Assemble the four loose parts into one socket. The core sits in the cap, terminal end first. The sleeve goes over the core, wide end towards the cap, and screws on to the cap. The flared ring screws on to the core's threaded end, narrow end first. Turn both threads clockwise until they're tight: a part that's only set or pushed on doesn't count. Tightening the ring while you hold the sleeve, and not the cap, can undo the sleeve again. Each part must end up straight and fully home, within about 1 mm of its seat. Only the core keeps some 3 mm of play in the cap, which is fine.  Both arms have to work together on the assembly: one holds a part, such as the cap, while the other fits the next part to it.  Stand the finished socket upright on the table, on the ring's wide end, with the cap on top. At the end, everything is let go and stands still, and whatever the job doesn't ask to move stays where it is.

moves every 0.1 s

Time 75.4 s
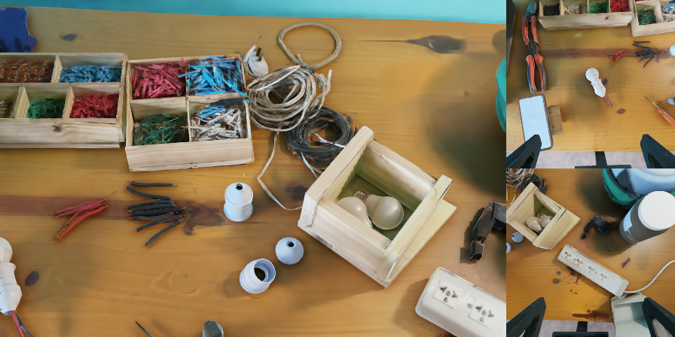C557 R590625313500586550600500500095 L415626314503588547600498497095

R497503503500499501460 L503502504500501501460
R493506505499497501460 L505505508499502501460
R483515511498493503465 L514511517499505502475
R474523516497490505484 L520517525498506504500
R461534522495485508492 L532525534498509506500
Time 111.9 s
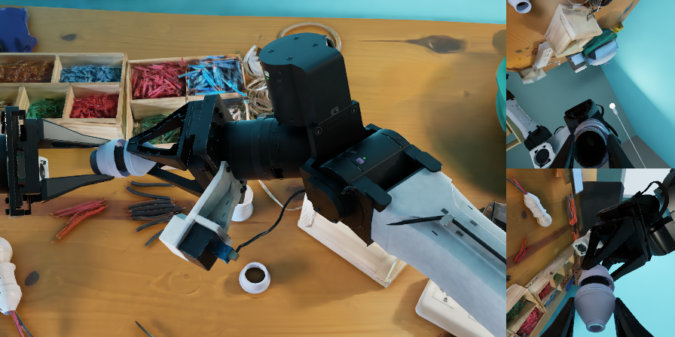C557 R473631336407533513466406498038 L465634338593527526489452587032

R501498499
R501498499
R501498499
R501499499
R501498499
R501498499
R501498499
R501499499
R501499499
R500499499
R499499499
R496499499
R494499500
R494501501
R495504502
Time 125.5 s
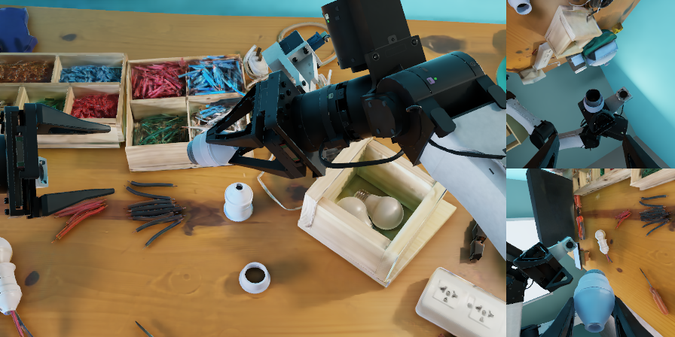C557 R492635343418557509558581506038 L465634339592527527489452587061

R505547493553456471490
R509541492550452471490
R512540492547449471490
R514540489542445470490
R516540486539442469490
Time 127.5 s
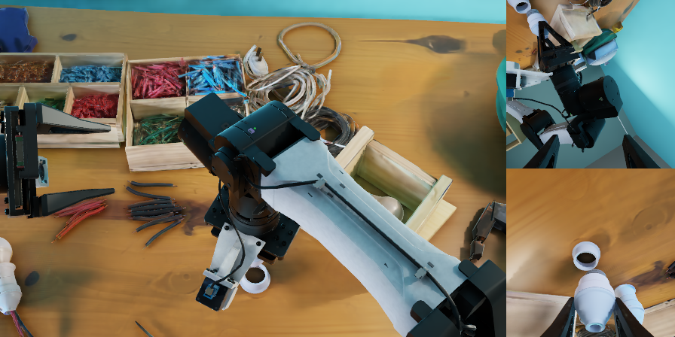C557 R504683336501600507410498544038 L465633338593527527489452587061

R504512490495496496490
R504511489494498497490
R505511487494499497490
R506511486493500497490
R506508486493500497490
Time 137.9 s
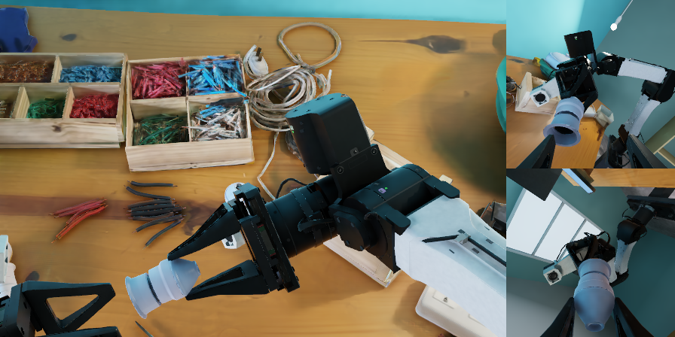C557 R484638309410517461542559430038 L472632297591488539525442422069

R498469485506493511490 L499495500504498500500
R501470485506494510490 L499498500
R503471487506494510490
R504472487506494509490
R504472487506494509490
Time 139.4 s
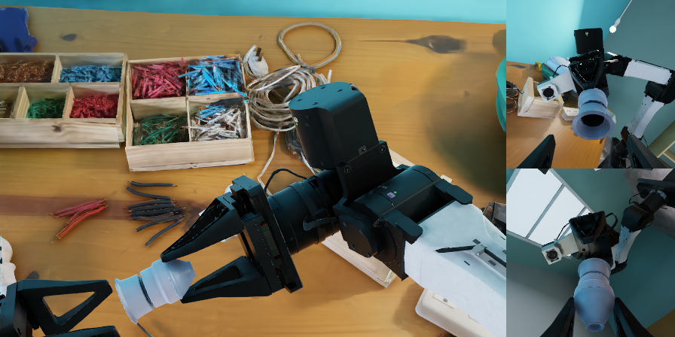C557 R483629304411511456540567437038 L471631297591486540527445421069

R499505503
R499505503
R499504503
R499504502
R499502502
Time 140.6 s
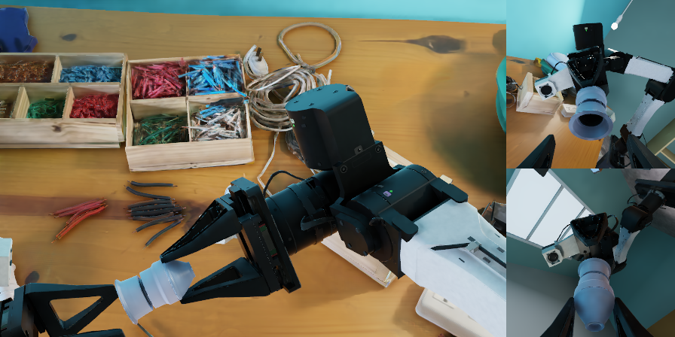C557 R483630305411511455540566436038 L472633297591488540526443422069

L507491509502497500500
L507488509503497500500
L508488510503497500500
L506488508504497500500
L504489507504497500500
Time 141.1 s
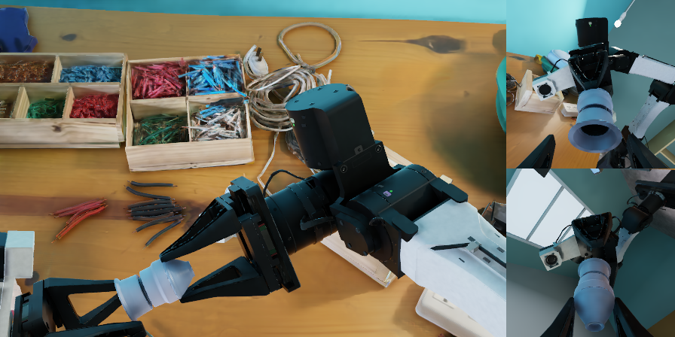C557 R483630305411511456540566437038 L476634299591490540527442423069

L501488505504497499482
L500488504504497499482
L500488504504498499489
L500488503504498499500
L501488503504499499500
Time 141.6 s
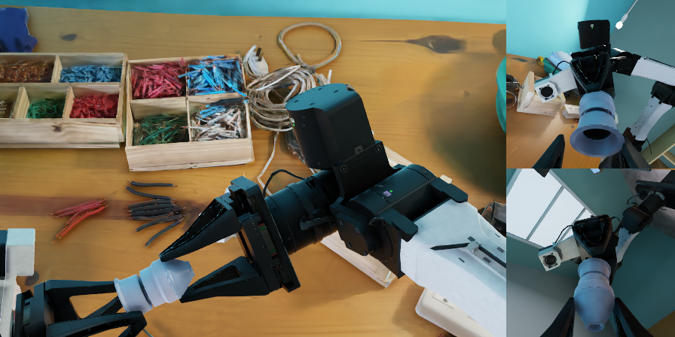C557 R483630305411511456540566437038 L476634300591490541529442424051

L500489502504499499500
L500492501
L500495500
L500497500
L500497499
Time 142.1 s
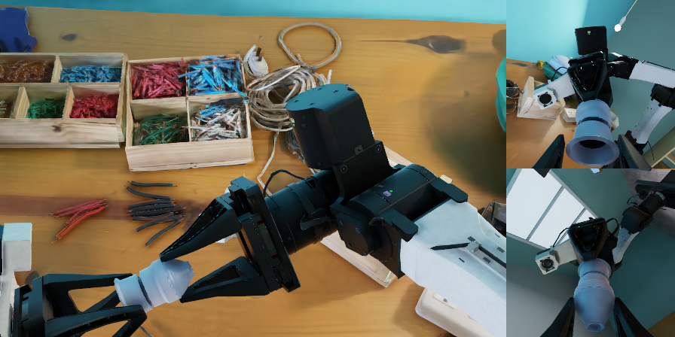C557 R483630305411511456540566437038 L477631300590488542529444422051

hold
hold
hold
L500499500500500500495
L500500500500500500495
L500500500500500500495
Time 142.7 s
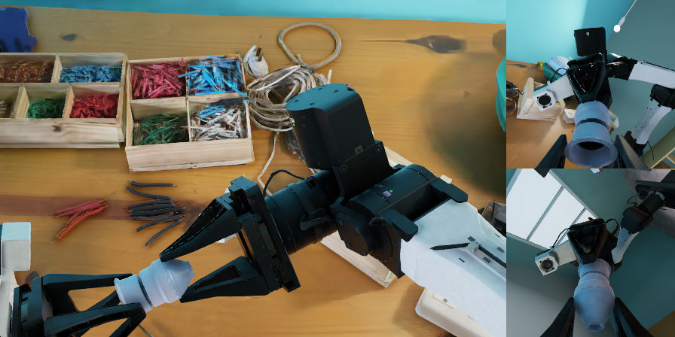C557 R483630305411511456540566437038 L477631300590488542529444422046

L500501500500500500495
L500501500500500500495
L500501500500500500495
L500501500500500500495
L500501500500500500495
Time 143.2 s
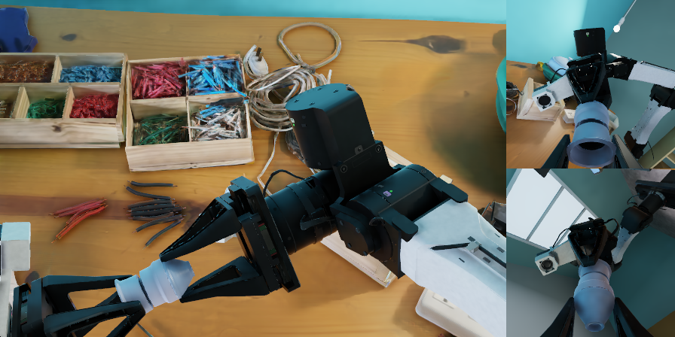C557 R483630305411511456540566437038 L477630300590488542529445422040

L500501500499500500495
L500501500499500500495
L501501500499500501509
hold
L502501501505499503500
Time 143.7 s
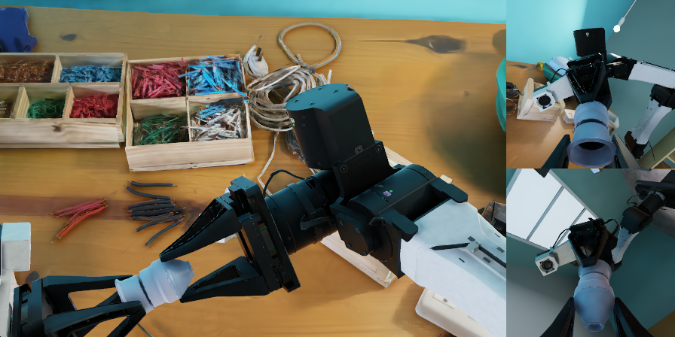C557 R483630305411511456540566437038 L477630300590488542529445422040

L503501502511499506500
L503500502523497512500
L504500501533496518500
L504499500542495522500
R500500497 L504500500547494525500
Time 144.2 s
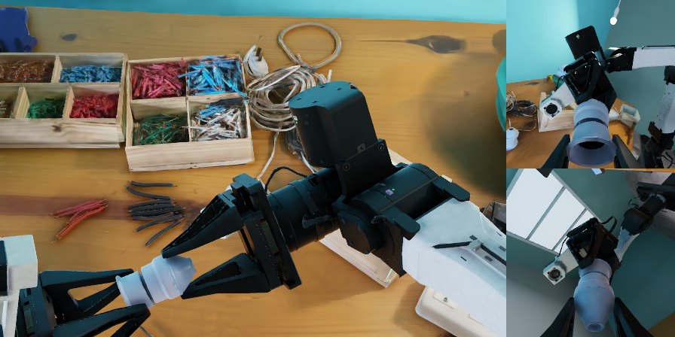C557 R483630306411511456539568437038 L477631301590488543539476411040

R500501497 L504500500549494526500
R500501497 L504499500551494527500
R500501497 L504498499552494527500
R500501497 L504497499553494528500
R500501497 L504496499553494527500
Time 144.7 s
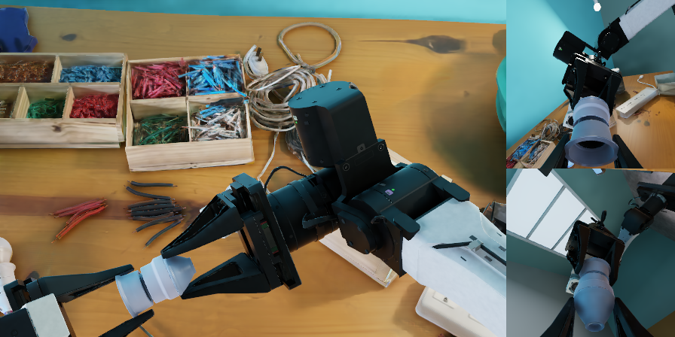C557 R483630305411511456539567437038 L478632301589490544545538419040

R500501498 L505496498552495527500
L504497499541496521500
L503497499533497517500
L503497499523499512500
L502498499515500507500
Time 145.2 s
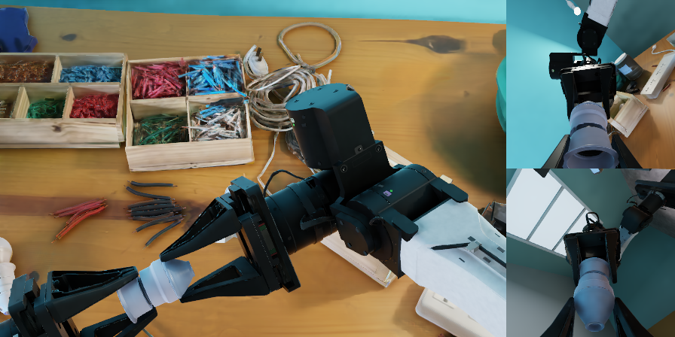C557 R483630305411511456540566436038 L478632301590490543536575444040

L502497499508500504500
L502497499504501502500
L501497499
L501497499
L501497499
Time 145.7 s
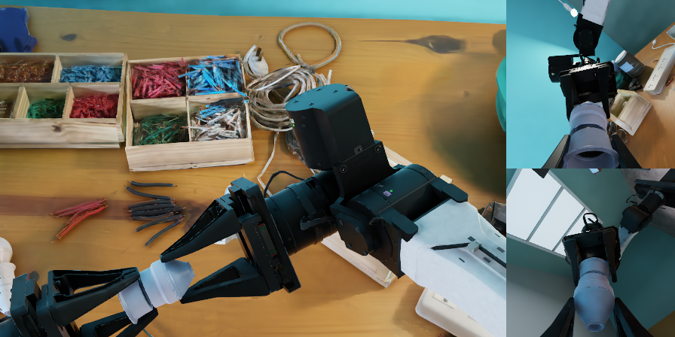C557 R483630305411512456540565436038 L478632301590490543533580449040

L501497500
L500497500
L500498500
hold
hold
hold
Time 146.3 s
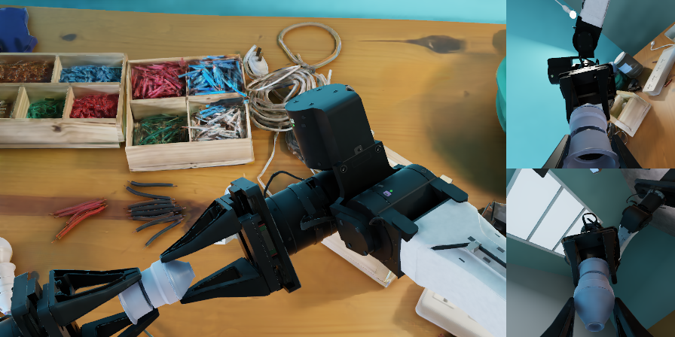C557 R483630305411511455541565436038 L479632301590490542532580449040

L499499501500499499524
L500499501500499499524
L500501501499499499514
L500505501
L500506501
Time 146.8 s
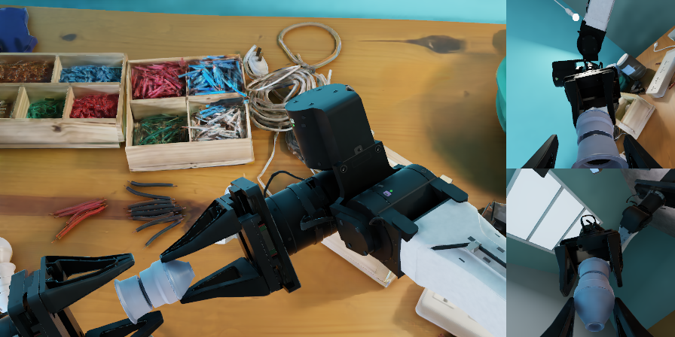C557 R483630305411511456540566436038 L479630301590488542533580451063

L500506501
L498507499
R501500500 L496507498
R502499501 L491508496
R503499502 L488509493
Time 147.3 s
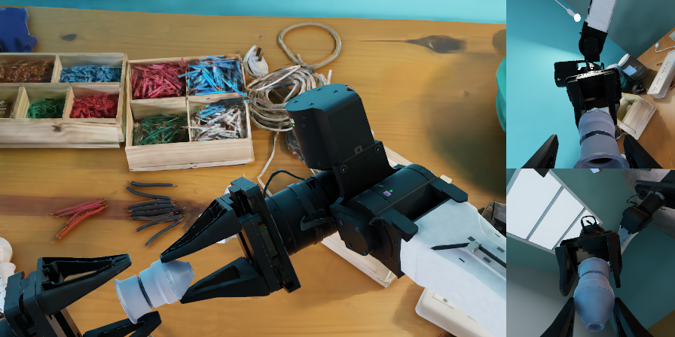C557 R483630305411512456540566437038 L478629300590487543535580452063

R504501503500501499490 L483512490498501502500
R505503505499502497490 L480513487497502502500
R502513510497505490490 L479514486496503502500
R500524514494509482490 L480514485496503501500
R497544518492514470490 L485514486496504501500
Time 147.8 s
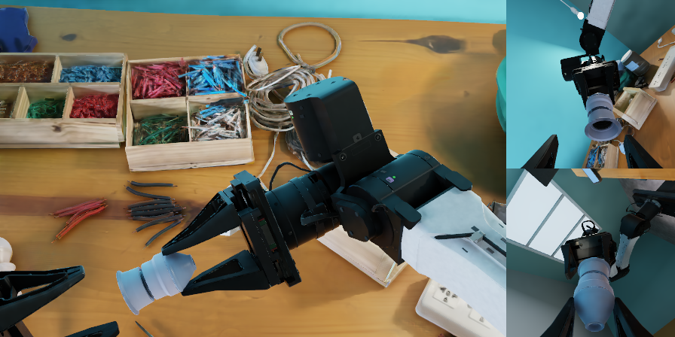C557 R483630307410516459541566437038 L469629298588486545536581454063

R497561519489518460490 L489515487495505501500
R501578520489524448490 L494511489497505501500
R506588519490527440490 L496510492497504501500
R520591516493530433490 L498509494497503501500
R533589516496531429490 L499507495498502501500
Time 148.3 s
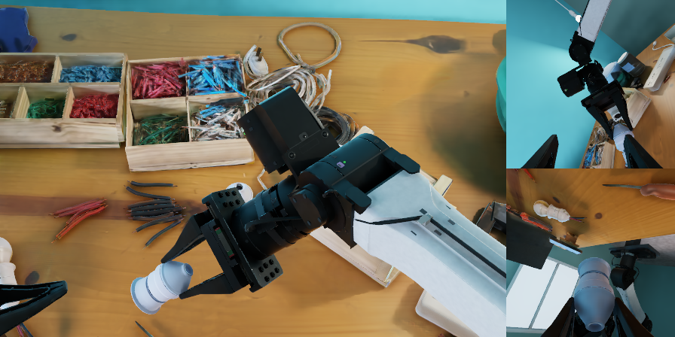C557 R483657316428566480550531419038 L466630295589487543535581453063

R547581514500530431490 L500508497498502501500
R556573512502528434490 L500509498497502501500
R558561507503523443490 L499509499497501501500
R555550505504519452490 L499509500497501501500
R545539502503514464490 L499508500497501500500
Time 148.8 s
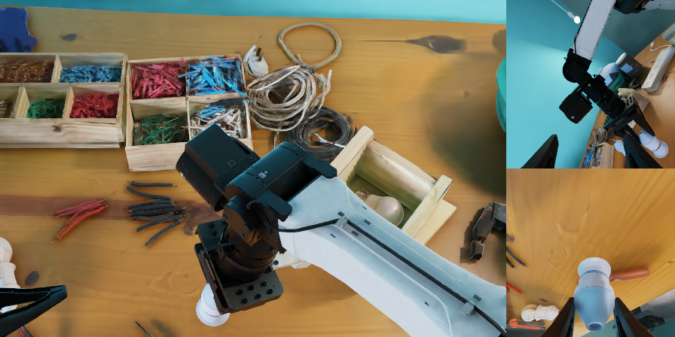C557 R495679320479598496539505408038 L466631294590487542533581452063

R536531501502510474490 L500506500
R525526499501507483490 L500504500
R520526496499505487490
R516526494498504490490
R512524495498503492490
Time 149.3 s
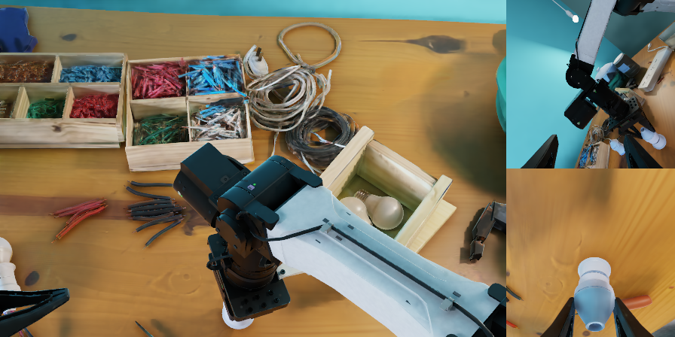C557 R500686321492600500535503406038 L466632294590488541533580450063

R511521495498503493490
R510519495498503493490
R510517494497503493490
R511516493497503492490
R512515493497503492490
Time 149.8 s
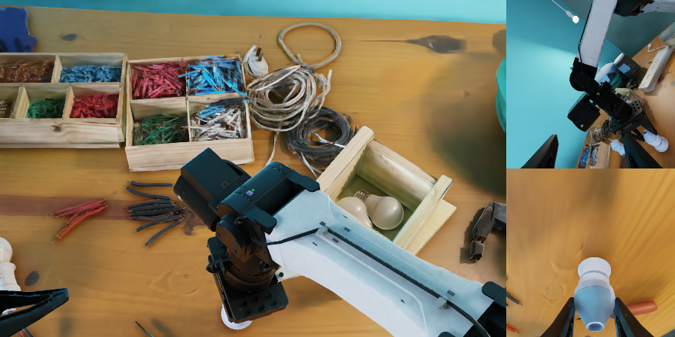C557 R500688321491600501535504406038 L466632294590488541533580450063

R512515492497503492490
R512514492497503492490
R512513492496503492490
R512512492496502492490
R512512492496502492490
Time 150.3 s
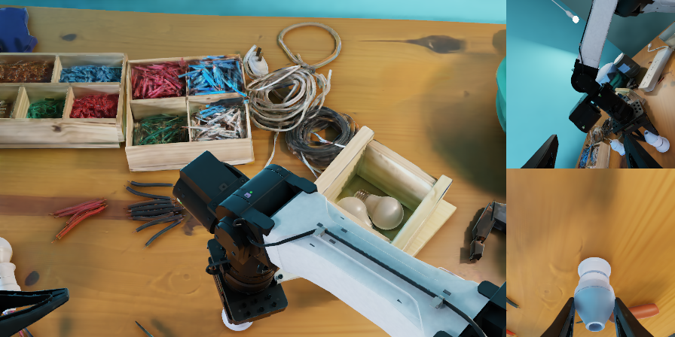C557 R500689321493600500534503406038 L466632294590488541533580450063

R511510492497502493490
R509506493497502495490
R509506494497501495490
R509506494497501496490
R509506494497500496490
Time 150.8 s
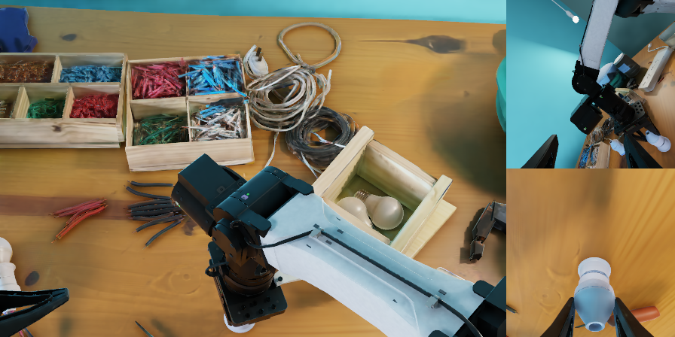C557 R501690321494600500533502406038 L466632294590488541533580450063

R509506494497500496490
R509506494497500496490
R509506494497500496490
R508506494497500496490
R508505494497500496490
R508505494497500496490
R508505494497500496490
R508505494497500496490
R508505494497500496490
R508505494497500496490
R508507494497500496490
R508509494497500496490
R508510494498494496490
R508511494498489496490
R508511494498480496490
R507511495497473496490
R507511494497469496490
R507511494497467496490
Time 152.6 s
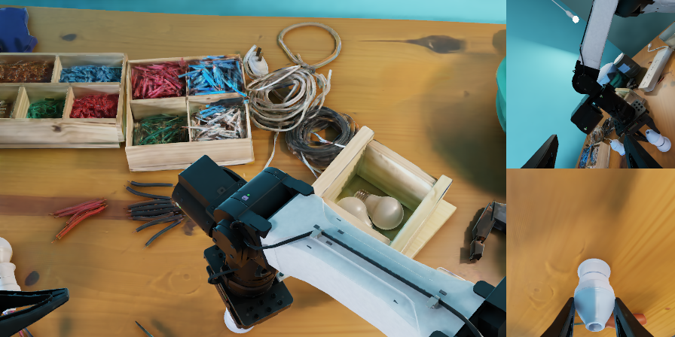C557 R501690321495600501553503415038 L466632294590488541533580450063

R506511495497466496490
R506511495497465496490
R506511495497465496490
R503509495497465498490
R503509495497469498490
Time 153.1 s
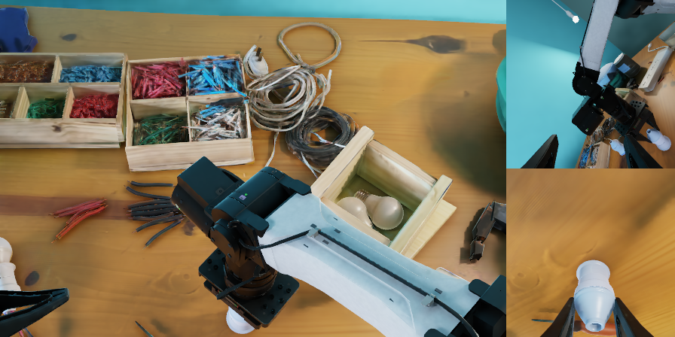C557 R501691321497600500580502440038 L466632294590488541533580450063

R503509496497473497490
R503508496497487498490
R503508496496500498490
R503507496497515498490
R503507496496526498490
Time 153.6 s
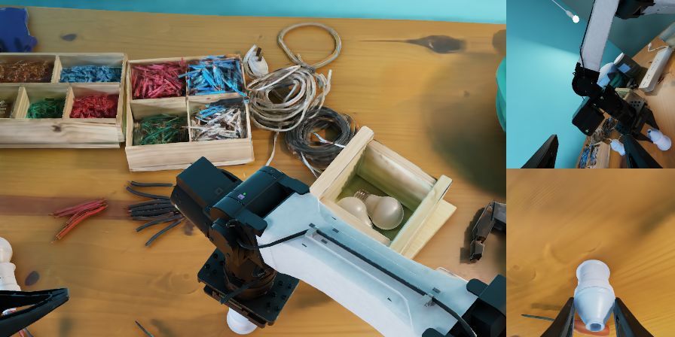C557 R502691320498600499584502445038 L466632294590488541533580450063

R503506497497534499490
R502505497497539499490
R502504497497540500490
R501504498497539500490
R501502498498530500490
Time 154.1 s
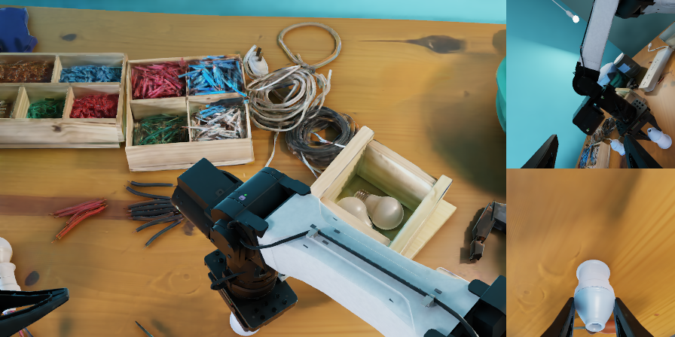C557 R503691320499600499553500415038 L466632294590488541533580450063

R499500498498522501490
R499500498498513501490
R499501498498508501490
R499500499499504502490
R499501499499502502490
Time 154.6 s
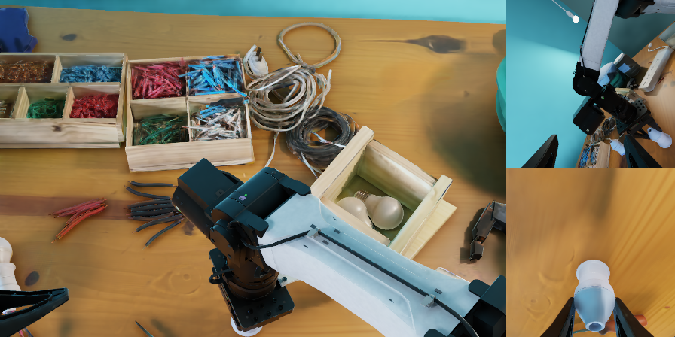C557 R503691320499600499541499409038 L466632294590488541533580450063

R498501499
R498501498
R498500499
R498501499
R498501499
R498501499
R498500499
R498500499
R498501499
R498501499499501502534
R498501499499501502534
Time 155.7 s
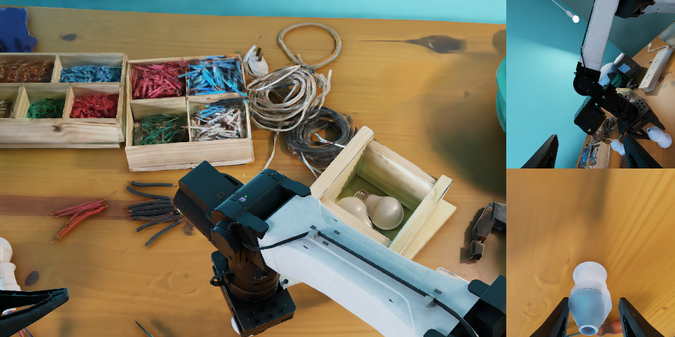C557 R504691319500600498541498409049 L466632294590488541533580450063

R496499501500501503522
R492498505501500504500
R487492509504500507500
R486489510504500507500
R486487509504500507500
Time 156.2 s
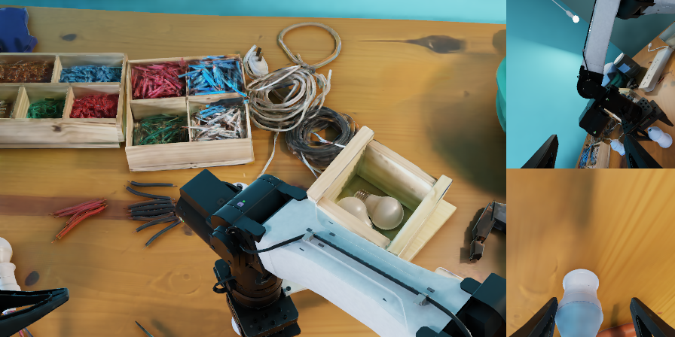C557 R505693317502600495540494409071 L466632294590488541533580450063

R489486508504500506500
R493484505503500504500
R497480502502500503500
R499470501
R503463498
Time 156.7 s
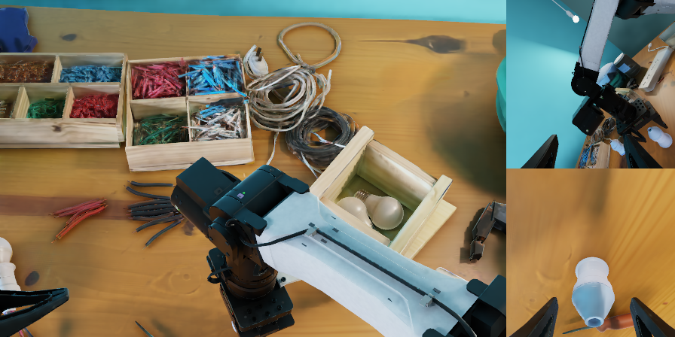C557 R503689319499600497540497408071 L466632294590488541533580450063

R506455494
R509450492
R511450490
R512453489
R511463490
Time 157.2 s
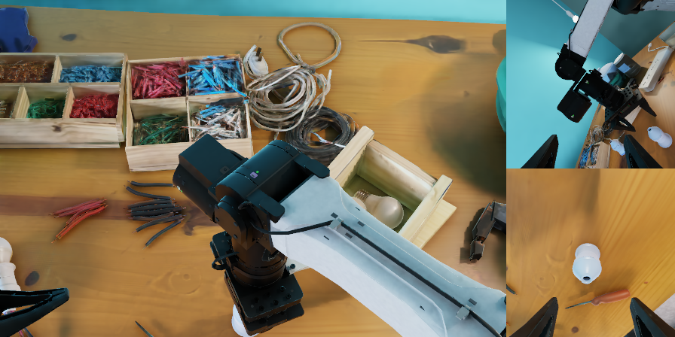C557 R504678318499600497540498408071 L466632294590488541533580450063

R509471492
R507479494
R505483496
R503484497
R502484498
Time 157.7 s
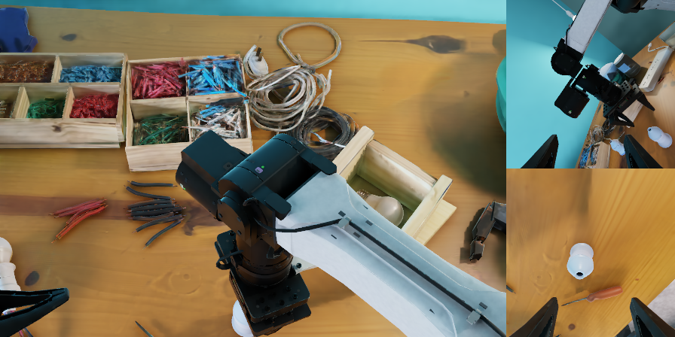C557 R506675316500600496540496408071 L466632294590488541533580450063

R502484499
R502484499
R501485499
R501489500
R501496500
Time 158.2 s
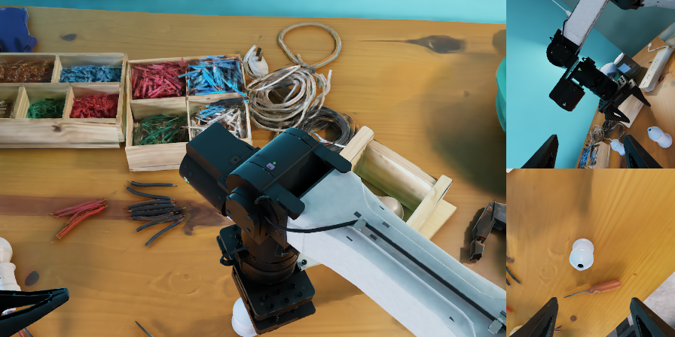C557 R506670316498600498540499408071 L466632294590488541533580450063

hold
R501504500
R501504500
R501504500
R501504500
R501503500
R500503500
R500502500
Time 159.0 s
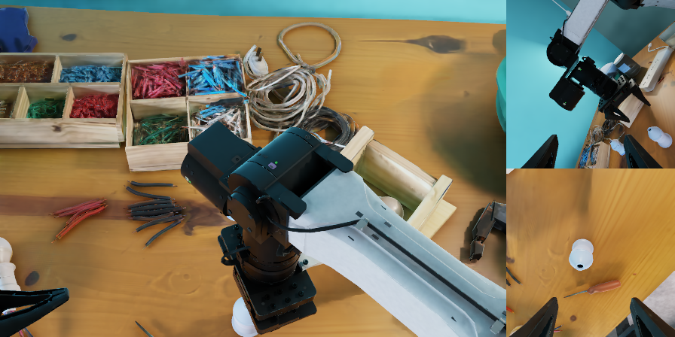C557 R506670316498600498540499408071 L466632294590488541533580450063

R500502500
R499502501
hold
hold
hold
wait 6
